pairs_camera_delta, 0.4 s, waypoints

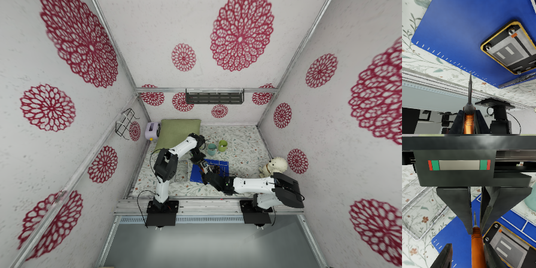R 12 254 778, -51 -18 84, 81 -42 40, 35. L 0 238 811, 28 88 38, 82 -42 39, 13. Camera 887, 1 -66 -75

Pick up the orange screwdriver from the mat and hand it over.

R: position x=+9 y=+3 z=+1 rotation rx=+1.0 ry=+1.5 rz=-0.8 grip=-1 | L: position x=-1 y=+0 z=+0 rotation rx=+0.2 ry=-0.1 rz=+0.2 grip=-13
